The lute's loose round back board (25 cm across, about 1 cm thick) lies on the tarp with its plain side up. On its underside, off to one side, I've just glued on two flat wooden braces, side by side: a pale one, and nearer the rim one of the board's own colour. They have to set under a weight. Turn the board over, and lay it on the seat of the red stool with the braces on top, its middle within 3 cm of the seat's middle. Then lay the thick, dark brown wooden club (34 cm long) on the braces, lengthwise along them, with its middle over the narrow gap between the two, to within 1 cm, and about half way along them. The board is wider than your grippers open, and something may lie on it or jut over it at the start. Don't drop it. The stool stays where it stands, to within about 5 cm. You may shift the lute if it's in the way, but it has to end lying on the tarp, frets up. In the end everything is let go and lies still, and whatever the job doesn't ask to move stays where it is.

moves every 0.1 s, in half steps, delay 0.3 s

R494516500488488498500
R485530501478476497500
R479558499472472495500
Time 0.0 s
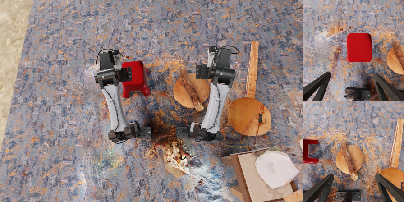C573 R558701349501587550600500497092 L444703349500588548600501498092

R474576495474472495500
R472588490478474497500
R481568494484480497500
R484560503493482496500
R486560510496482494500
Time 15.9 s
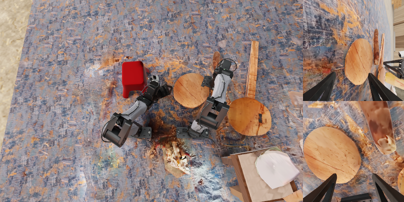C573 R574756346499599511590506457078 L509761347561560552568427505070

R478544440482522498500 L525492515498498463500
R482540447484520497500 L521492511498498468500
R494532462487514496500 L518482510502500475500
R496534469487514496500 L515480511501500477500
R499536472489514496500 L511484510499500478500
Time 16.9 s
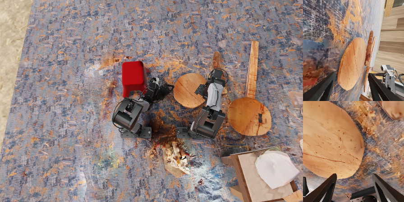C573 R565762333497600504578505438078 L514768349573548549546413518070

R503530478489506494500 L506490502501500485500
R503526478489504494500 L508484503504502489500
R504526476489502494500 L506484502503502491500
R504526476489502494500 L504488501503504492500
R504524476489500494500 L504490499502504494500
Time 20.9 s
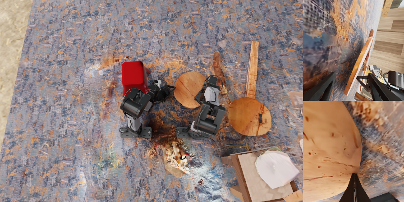C573 R564777327500600497574498433000 L518773349578542546536409522070

R503532505 L547496541502494501500
R503532505 L543494540501494503500
R503532505 L540496537499494504500
R503532505 L527498526499494504500
R503532505 L515504518498494506500
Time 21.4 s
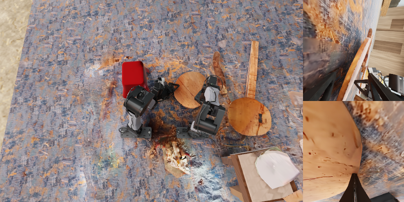C573 R564777327500600497574498433000 L525772353579541547535409520070

R503512505 L507508511496494505500
R503496505 L507504511499494504500
R503490505 L509502511499494504500
R499482502 L509502511499494504500
R499474502 L509498511
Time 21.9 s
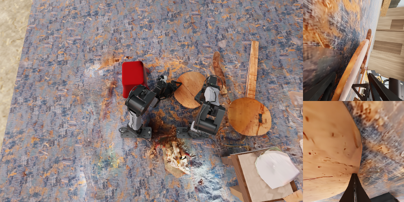C573 R564777327500600497574498433000 L528772356578541547536409521070

R497470501 L508492509
R496464501 L507492504
R494464498 L506492500
R496464494 L506492500
R494466494 L504492499
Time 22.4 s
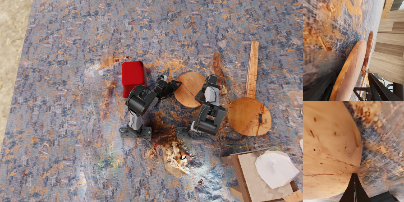C573 R565775328501600498574498433000 L529773357575544549538410523070

R495462496 L501492503
R496466499 L501492504
R496472499 L501494504
R496478501 L499494504
R497480501 L499494504
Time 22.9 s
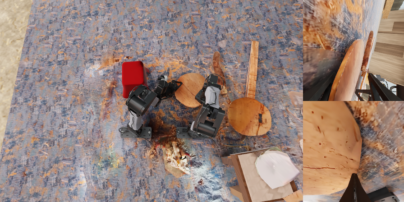C573 R564772327500600498574498433000 L529773357575544549537410523070

R497482503 L499494502
R497490501 L499494502
R496496501 L499494502
L499496502
L502494501
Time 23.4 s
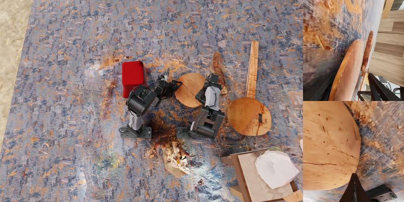C573 R564769327501600498574498433000 L529773357576544549537410523070

L502496501
L502496501
L502496501
L502496501
L502496501
L500496500
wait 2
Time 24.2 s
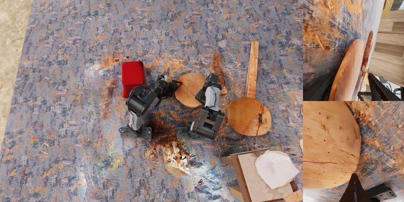C573 R564769327500600498574499433000 L529773357576544549537410523070

hold
hold
R523482493506494500540 L501490498500502500460
R546462488514488503540 L501482498500502500460
R559450482516484501540 L501476498500502500460
R559448499521474501540 L501466498500502500469
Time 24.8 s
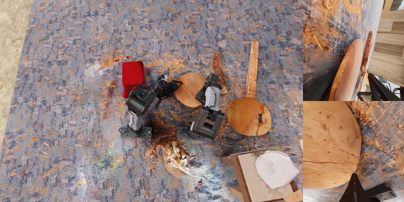C573 R564769327500600498575499433007 L529772357576543549537410522061

R551454519523464499540 L501460498500502500478
R535468522518466502524 L493494489491500508488
R536474537520466498507 L485522482483498513491
R538478551522466499500 L486510485485498512491
R538484551520470498500 L486508487485498512491
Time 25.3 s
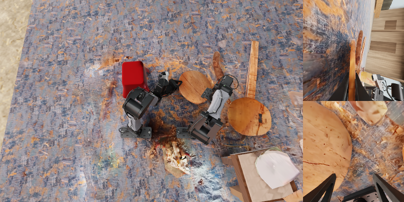C573 R576759328501599513580507440084 L532762359579535551532406515010

R543486559523472495500 L472494471493490508491
R547486569525470494500 L458478454499480504491
R549486574528472493500 L450470447504476499491
R553488581530472491500 L457446458513472498491
R552490583531472489500 L468422481520468496491
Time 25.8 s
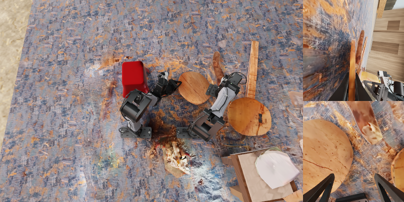C573 R582754336499597523589512457088 L530761357577538551534408518010

R550490582531474489500 L472406495525466494491
R553492588532472487500 L472394501529464495491
R553494592534470486500 L468396502530462498491
R549496586532474486500 L467414504525464502491
R548502590534472486500 L466410506528464505491
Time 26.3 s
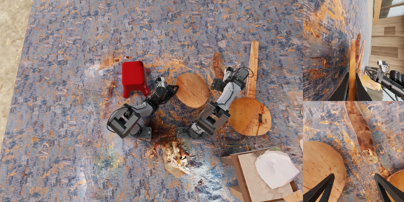C573 R589752348497593536596513474088 L525751348570535562535407512010

R548504596535470484500 L466400512533462509491
R546506589532474486500 L474394514533466507491
R538522587535472484500 L477372518538466506491
R532534587537470485500 L475362517540464505491
R527536577534474486500 L474372514537466504491
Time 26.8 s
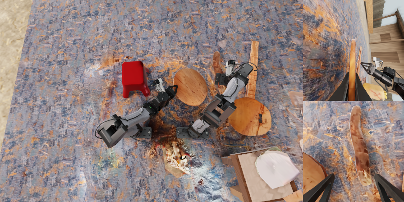C573 R595753362495587549599510492088 L521741345558530575541409505010

R519528555527482490500 L470378513536466506491
R514512534520490492500 L468386514533466509491
R510508520515494494500 L469392511533468509491
R507512511509496499500 L471406509527472503491
R504516508506496500500 L470412509523474499491
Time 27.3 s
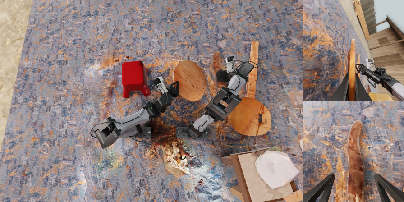C573 R600757373493580560600504506088 L521727346547521586551414494010

R503518505 L472416507522476499491
R501518504 L475416506522478499491
R501514503 L477418505520480496491
R503506503 L477420505519480494491
L478424503517480493491
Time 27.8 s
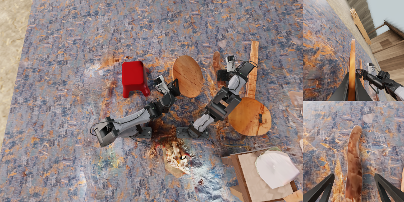C573 R600757375493577563600502508088 L519719346537516591560421490010

L478426503516480495491
L480430504515482494491
L480440504526488536491
L480450504538494582491
L482456502546500619491
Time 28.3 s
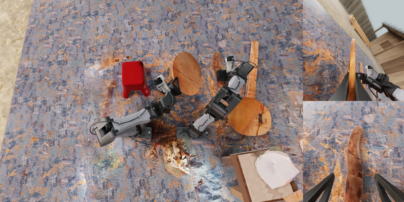C573 R600758376492577564600502509088 L519714346532512594564425487010

L482456502551502637491
L484456503553504644491
L484456503555504649491
L484456503556504652491
L484456503556504654491
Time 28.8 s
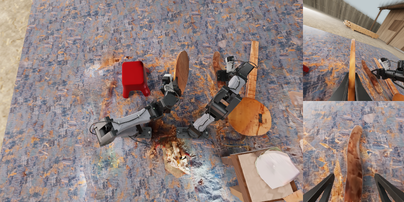C573 R600759376492577564600502509088 L518712347531511594593477472010

L484456503555504656491
L485456501557506656491
L485454501556506658491
L485456501556506658491
L485456501544502614491
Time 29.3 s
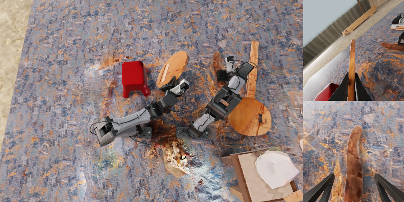C573 R600759376492577564600502509088 L518711347532513594565569469010

L485456501531498570491
L485456501520494534491
L487456502514492513491
L485456501511492504491
L485456501511492499491
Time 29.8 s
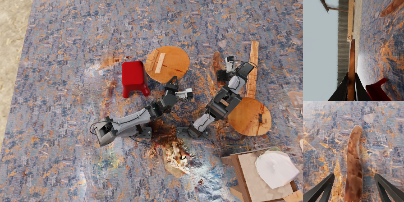C573 R600759376492577564600502509088 L518710347531514594498599486010

L487462502510492497491
L487472500506492496491
L492482499504496495491
L496490501
L500496500
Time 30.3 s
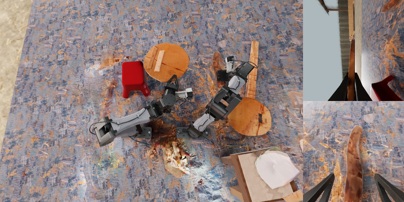C573 R600759376492577564600502509088 L517707347528511595492599491010

hold
hold
L502504501
L502504501
L502506501
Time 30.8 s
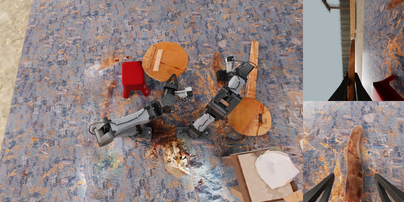C573 R600759376492577563600502509088 L516704347527509596494600492010

R500522513 L478506507500486500491
R500544525 L457508515502472501491
R499562535 L432514521504458501491
R502566543 L415522526504450501491
R498560550506502494500 L404538529503446503491
R498558550506504494500 L397556529499446508491
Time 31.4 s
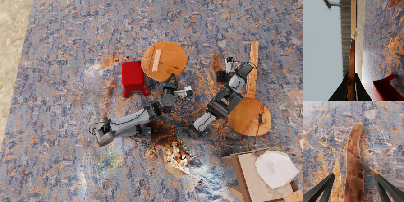C573 R600763376491578562599505509088 L514703348522508597495600493010

R500542538506504494500 L423556521496460511491
R502520526506504494500 L428562520496464511491
R505502516506504494500 L430568521496466511491
R504496514506504494500 L431578523495468515491
R501500511504504495500 L429588522492468516491
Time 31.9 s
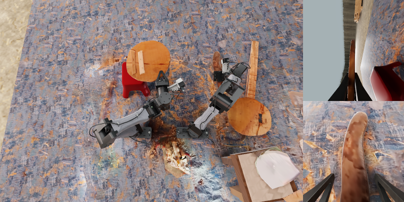C573 R600776382490578561599505510088 L498704352493502600502600498010

R499500508504502495500 L432590521492472516491
R497502508 L441584518493476515491
R496500507 L448588516491480514491
R498498506 L456590512492484512491
R501498504 L465592509491490514491
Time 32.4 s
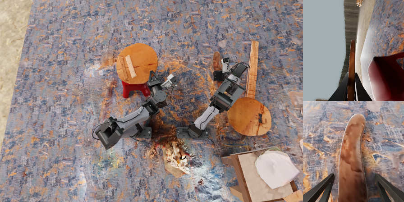C573 R600776383492578563600503509088 L484712357473500596503600500010

L473592506489492513491
L485582501490498511491
L492572499492500510491
L492564497490500511491
L492562497489500513491
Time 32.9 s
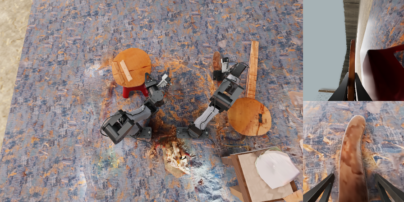C573 R600776384493577564600502508088 L477724359464500593502600501010

L491558495489500513491
L491560495487500514491
L489556494486500516491
L489554494486500516491
L489560494484500516491
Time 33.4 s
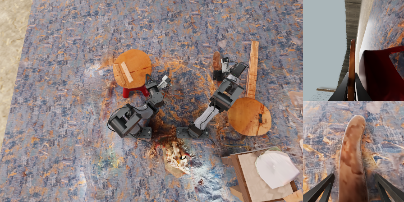C573 R600776384493577564600502508088 L477729359463498593504600503010

L489560494483500518491
L489558494483500518491
L489556494483500518491
L489554494483500518491
L489550494483500518491
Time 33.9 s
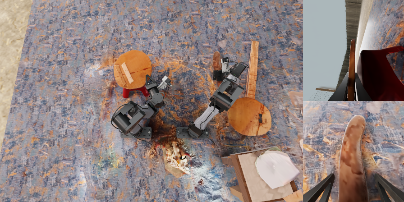C573 R600776384493577564600502508088 L477731359463498593505600504010

L489550494481500519491
L489548494481500519491
L489550494481500519491
L491546495483500518491
L495536496487502514491
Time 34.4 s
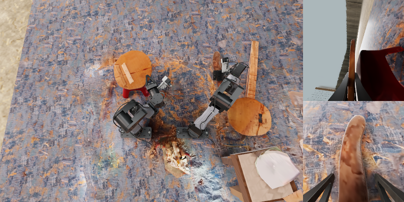C573 R600776384493577564600502508088 L477732359463497593505600505010

L500518500490502509491
L500508500
L500506500
L500506500
L498506499
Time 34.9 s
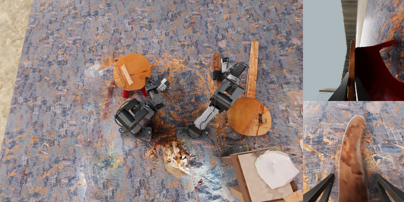C573 R600776384493577564600502508088 L476737359463501593497600498010

L500506500
L498506499
L500506500
L500506500
R501498498499500502460 L500504500500500500540
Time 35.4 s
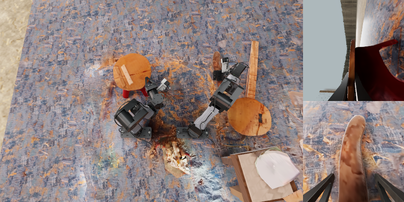C573 R600776384493577564600502508088 L476737359463501593497600498010

R501498498499500502460 L500500500500500500540
R500498500499500502460 L507498492500500500537
R500498500500500500460 L517494487503502497510
R500488500500500500460 L539490467504514495505
R501476498500500500460 L557486450506524494500
